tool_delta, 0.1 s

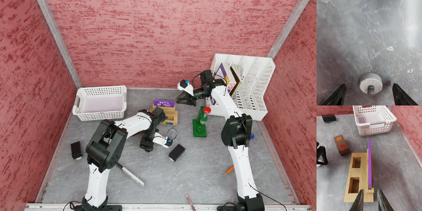R 132 737 656, -84 53 8, 10 0 100, 24. L -24 860 450, 1 100 2, -26 3 -96, 72. Camera 884, 2 77 64, 100 -2 0

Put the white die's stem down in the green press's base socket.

R500500500500500500501 L501502508498499500501
